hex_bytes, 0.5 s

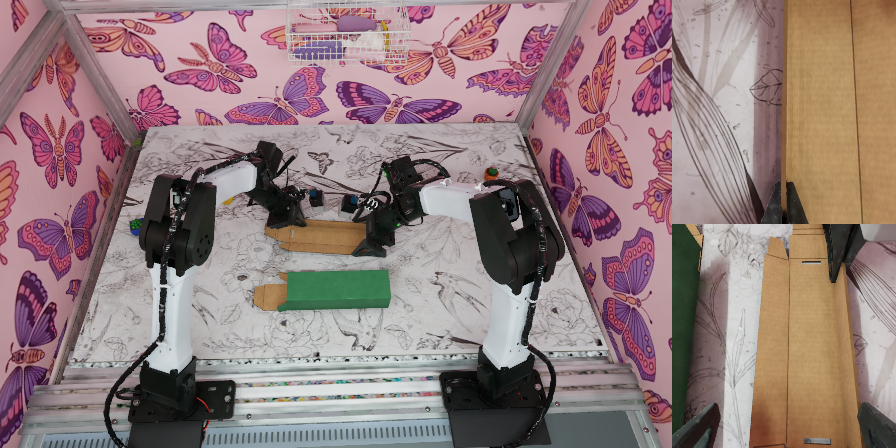R 49 828 504, -67 74 1, 5 3 100, 91. L -85 861 562, 54 84 0, -7 4 -100, 2. Camera 877, 0 84 54, 100 0 0

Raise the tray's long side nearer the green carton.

7687AD8A57F78067F9012800800800800800800FFF
